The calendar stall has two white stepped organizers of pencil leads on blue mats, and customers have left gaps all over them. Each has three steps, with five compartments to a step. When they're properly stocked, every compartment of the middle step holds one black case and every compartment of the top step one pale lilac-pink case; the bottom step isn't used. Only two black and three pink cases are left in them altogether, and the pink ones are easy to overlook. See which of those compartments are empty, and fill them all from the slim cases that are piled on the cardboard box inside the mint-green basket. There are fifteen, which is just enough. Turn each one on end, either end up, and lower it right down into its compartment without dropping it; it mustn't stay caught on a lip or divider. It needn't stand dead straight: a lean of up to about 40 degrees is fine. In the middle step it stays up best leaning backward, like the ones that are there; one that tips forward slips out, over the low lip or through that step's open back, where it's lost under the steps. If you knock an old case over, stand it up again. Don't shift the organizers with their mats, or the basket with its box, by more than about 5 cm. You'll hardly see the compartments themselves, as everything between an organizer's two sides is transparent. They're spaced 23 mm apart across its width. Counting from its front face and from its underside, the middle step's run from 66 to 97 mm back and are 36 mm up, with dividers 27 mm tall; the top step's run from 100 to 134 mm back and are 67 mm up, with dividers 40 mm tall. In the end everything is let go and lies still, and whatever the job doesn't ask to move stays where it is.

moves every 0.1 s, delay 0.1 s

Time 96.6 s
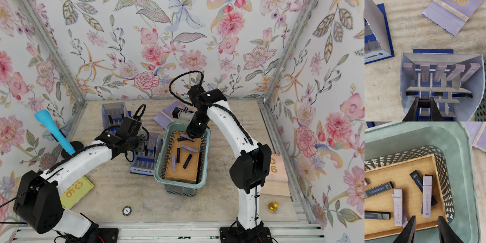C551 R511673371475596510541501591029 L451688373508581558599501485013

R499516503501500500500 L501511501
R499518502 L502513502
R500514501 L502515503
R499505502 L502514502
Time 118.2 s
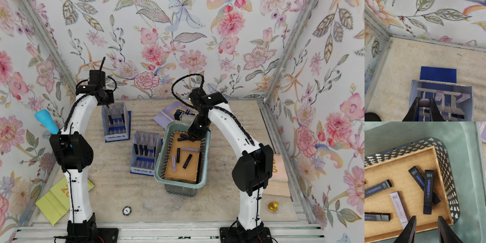C551 R512676370475596510544502590028 L401678431477577560597512522013

L486492500502497503500
L488488500503497503500
L488488500503497503500
L488489499502497503500
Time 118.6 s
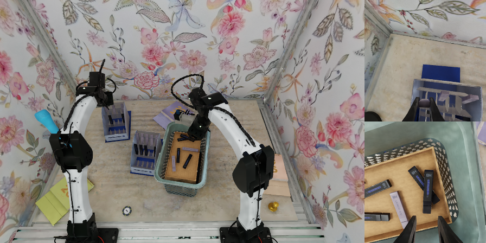C551 R512676370476596511545501589028 L401679431477577560597512522013

L488489499502497503500
L489490499502498502500
L492490499
L496491499
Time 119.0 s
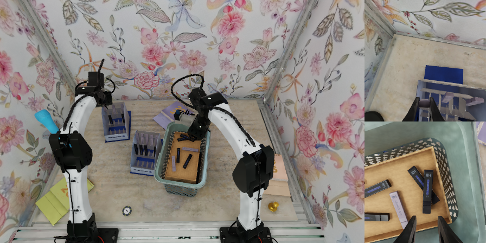C551 R512676370476596511545501589028 L398679431474576559596513525013

L500491500
L502491500
L502491500
L502491500
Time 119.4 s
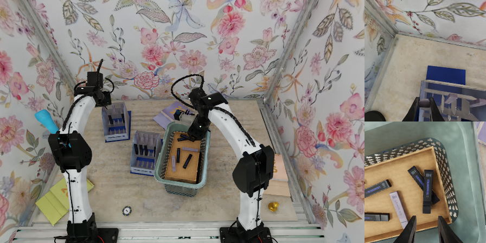C551 R512676370476596511545501589028 L397679431474576559596513525013

L502492500
L501495500
hold
L501502501
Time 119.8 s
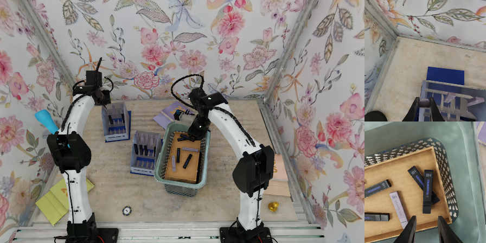C551 R512676370476596511545501589028 L397676430474575561596513525013

L501502501
L501502501
L501502501
L501504500
L500505500
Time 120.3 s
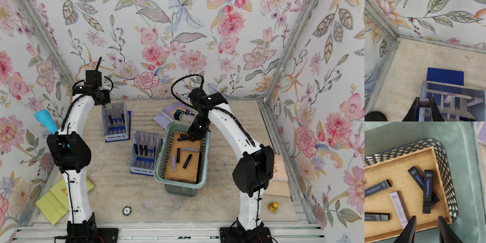C551 R512676370476596511545501589028 L397675431474575561596513525013

L500505500
L500505500
R500502501500501500500 L501506500
R499504501 L501508499
R499508502500503500500 L500512499
R498510504501504501500 L500516498
R498510504502503501500 L500515498
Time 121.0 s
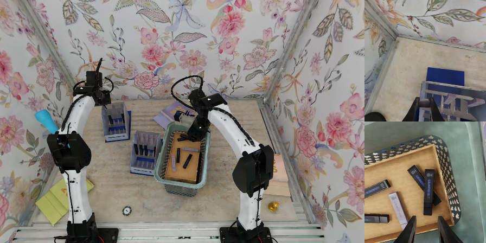C551 R512679369477597510546502589028 L397679431474576560596513525013

R499508504503502501500 L501510498
R499504504503502501500 L501507499
R499501504503501501500 L501505500
R499499504 L502506500
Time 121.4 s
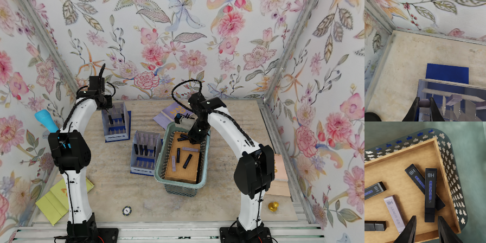C551 R512681369476597511547502588028 L397685430474577559596514525013

R499499504 L502509500
R500499503 L502508499
R500499503 L502506500
R500499502 L502500500
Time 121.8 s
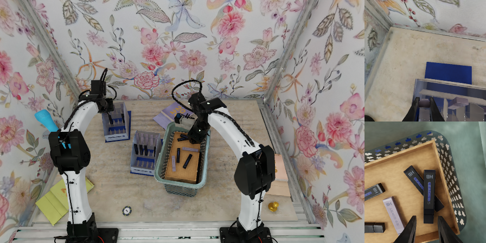C551 R512681369476596511547501588028 L397690430474576559596514525013

R500499502 L503500498
L502500497
L502501497
L503501497
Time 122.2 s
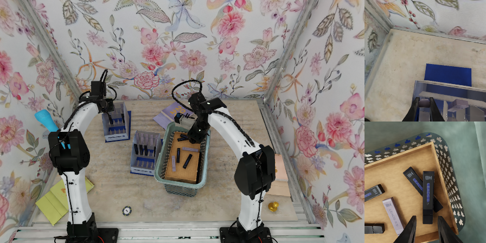C551 R512681370476596512548501588028 L397690431474575561596513525013

L502501497
L502501497
L503501496
L502501496
L502501497
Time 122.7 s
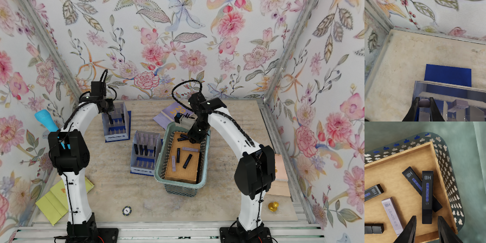C551 R512681370476596512548501588028 L397690430474575561596513525013

L502501498
L501501498
L500501498
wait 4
R500500500500500500480 L500500499499500500514
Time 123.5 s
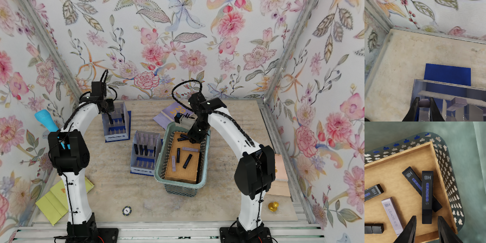C551 R512681370476596512548501588028 L398690430474575561596513525013

R500500500500500500480 L500501499499500500507
R500500500500500500490
L499499501
L499498502
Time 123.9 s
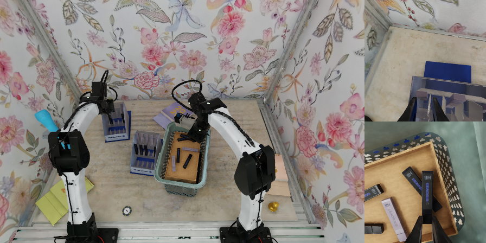C551 R512681370476596512548501588012 L398690429474576560596514525020

L499498502
R500499500500500500505 L499498502
R500497500 L500494502
R500494500 L500491502
R500480501 L505479497501501500500
R499467502501500501500 L510467492501503499500
R495459503502499504500 L528462485501512496515
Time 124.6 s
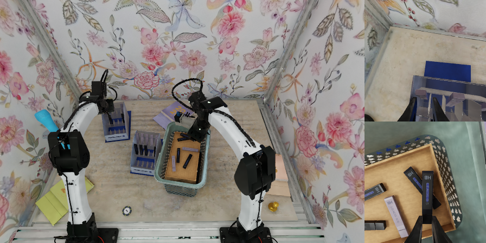C551 R512674371474595516548498588012 L398688428474576559596514525020

R492465500499498505500 L544460481502520492515
R480485501496494512500 L562468479503533488508
R467501505495490519500 L573482477501542486500
R457513508495486526500 L579491475502548485500
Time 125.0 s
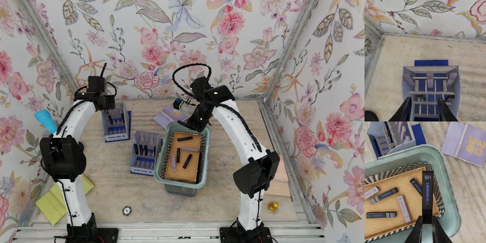C551 R508661372464591521546498589012 L412675421494575566600505503034

R449514514498483532500 L582491474504550484500
R449509515502481536500 L582484467508552483500
R451500516506480539500 L581472463513552482500
R457491511509478540500 L577464455517552480500
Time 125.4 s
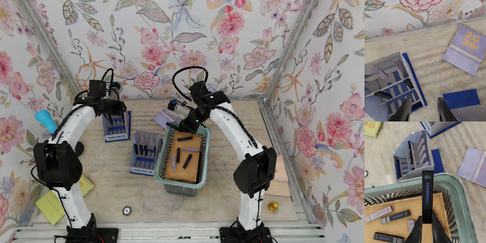C551 R495667373437577511531512594013 L433673411535572560591489460034

R461480507512477541500 L574459450519552479500
R469474500514476540500 L569457443521552478500
R476471494515476539500 L564456438523552477500
R484472492514480532500 L556457432524550476500
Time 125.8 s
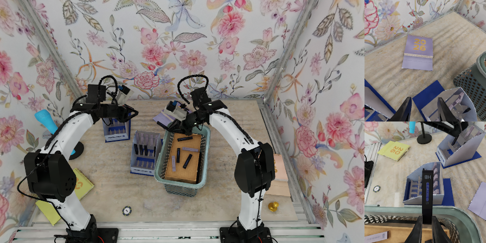C551 R485666373414551501508513599013 L452663395571554545561484422034

R490473492513483527500 L549455428525549475500
R495476495511488519500 L542460435522542477500
R499481497508492513500 L538466444520536479500
R502487499506495508500 L536479463514525484500
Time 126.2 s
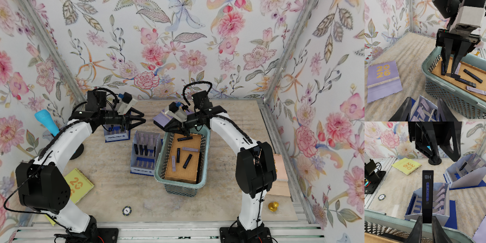C551 R482662372406534494495505600013 L465652377593531520524493403034

R503491499504497505500 L535490479509517489500
R503494500502498504500 L528495491506510493500
R504495500502498504500 L521497496503506495500
R503496500501498503500 L511499499501504496500
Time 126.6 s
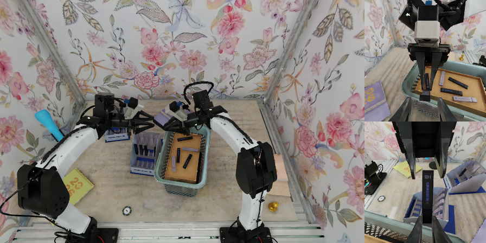C551 R482660372405532493493503600013 L475650372597523511511499401034

R502498500 L505502500500503497500
L503503500500503498500
L502505500499503498500
L502505499499503498500
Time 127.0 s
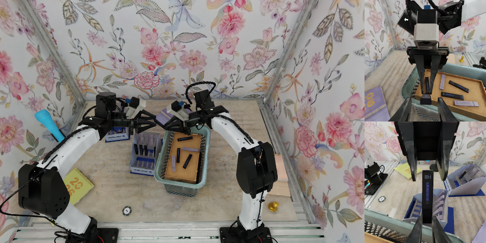C551 R483659371405530492492501600013 L476649372597521511511500401034

L502505499499503498500
L502505499498503499500
L502504499498502499500
L501504500
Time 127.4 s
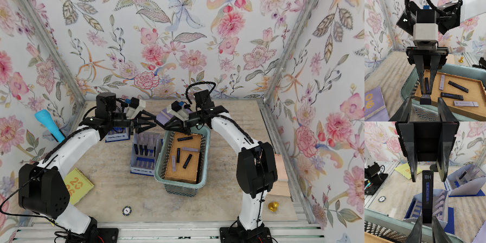C551 R483659371405530492492502600013 L476649371597520510510500400034

L501503500
L501503500
L501502500
R500502501
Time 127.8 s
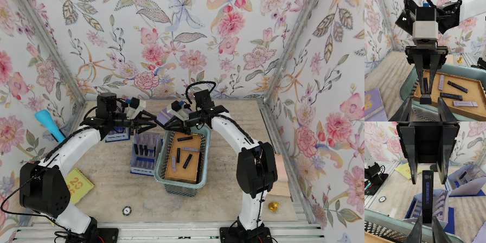C551 R483659371405530492492502600013 L476650372598520509509499400034

R500502501
R500502501
R500502501 L500501500500500500475
R500502501 L500501501500500500475
R500502501 L500500501500500500487
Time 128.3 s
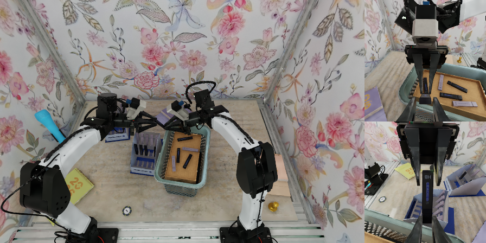C551 R483659371405530492492502600013 L476650371598520508509499400012

R499502501
R499502501
R499502501
R499502501500501500522 L499500501501500501506
R499502500500501500522
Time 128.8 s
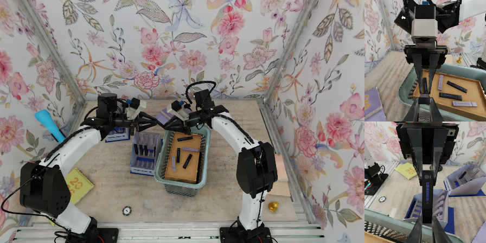C551 R483659371405530492492502600020 L476650371598520508509499400012

R499502500500500500514
R500503500 L499497500
R500503499 L499495501
R500503499 L499495501
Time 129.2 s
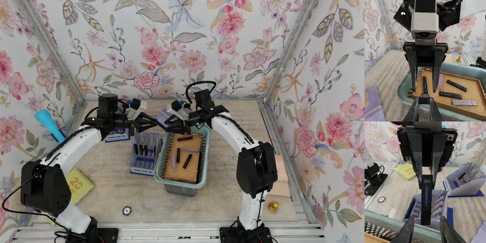C551 R483658372405530492492501600034 L476651371598520508508498400012

R505502500 L499496501
R509501500
R515502501499502496500 L495499500
R519502501498503493500 L490498499
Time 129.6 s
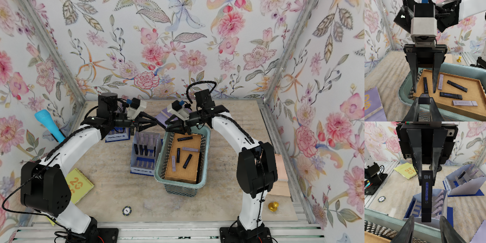C551 R484659372405530493493502600034 L476650371598520508508499400012

R515507499497505486490 L488499501495495504500
R510511497497507480490 L487499503491490507500
R509519494496509474495 L494504506483481514500
R510525491495510470500 L500510507477473520500
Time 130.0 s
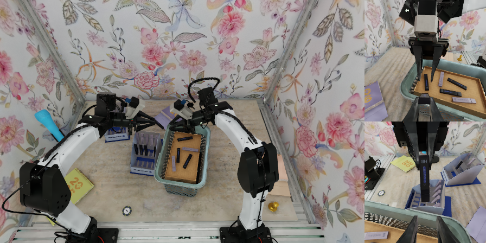C551 R488662373410544498501506600024 L474651373595527513515493401012

R513524487496509467500 L499513505475466524500
R517522486497508466500 L497514501474462526500
R523519485498508465500 L486516499476457527500
R528519483498508465500 L476518499479453528500
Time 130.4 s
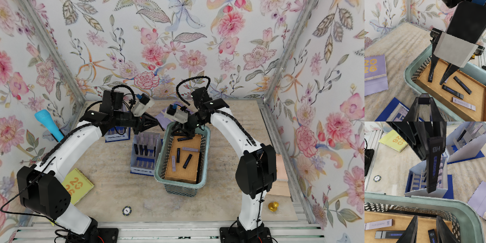C551 R491668370428569503510506599024 L477655374579554530546479414012

R533517481498507464500 L466527496484451527500
R537514480499507464500 L458534494489449527500
R541506480500506464500 L457541495494454522500
R544503479501505463500 L459546496498460519500
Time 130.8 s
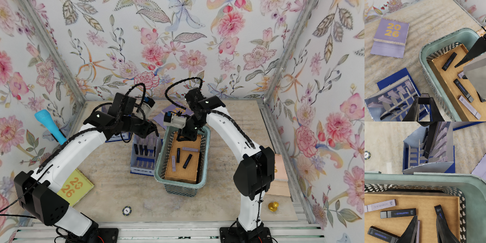C551 R498672365454589506517502599024 L471663371545576547581487442013

R545500480501504464500 L467549501500471512500
R545500480501503465500 L479543506504481506500
R538508483498502471500 L489535509506488501500
R530515487495501476500 L496529510508492498500
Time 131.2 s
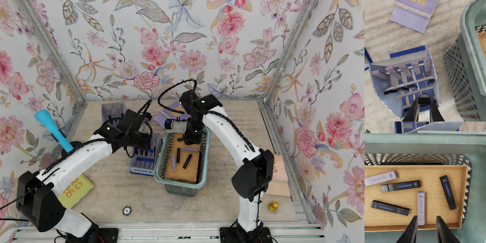C551 R509672360483598509519494598024 L463683368524584548592497460013

R520517491494500483500 L500518510509494497500
R513517494493500488500 L502511509508496497500
R508510493495500492500 L502501509507497497500
R506505493496500495500 L502497507506497497500
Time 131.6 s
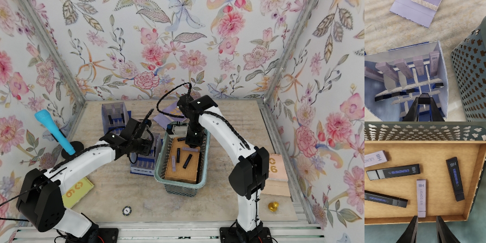C551 R512677360495600505519496598024 L462689369524582552592497462013

R506501493497500496500 L500498505505497498500
R505501493497499496500 L499499503504497499500
R505501493498499496500 L498500501503497499500
R505501493498499497500 L498500501503497499500
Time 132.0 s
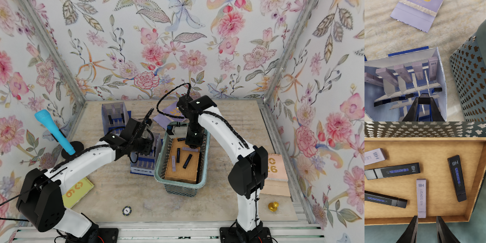C551 R513677360496600505519496598024 L463689371525581554593497462013

R503501494498499497500 L498499500502497499500
R503501495 L499496501
R502500497 L500494501
R501500499 L500496501
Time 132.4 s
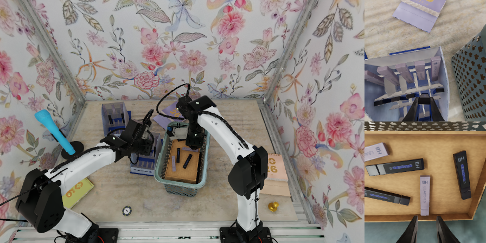C551 R514677358498600503518497598024 L463689371524580555593497465013

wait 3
R499502501 L500503499
R499503501500500500500 L500505499
R498507501499500499500 L500509499
R498512502498500498500 L500513499
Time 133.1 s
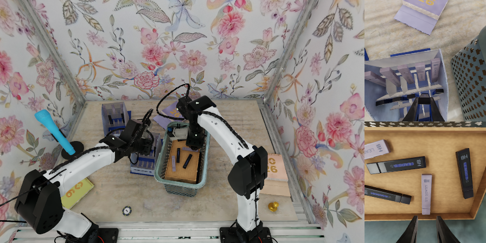C551 R514678358499600502518498598024 L462689371524579556594497465013

R498514502497500498500 L500515500
R499514502 L501516501
R500511500 L502516500
R500509499 L502517499
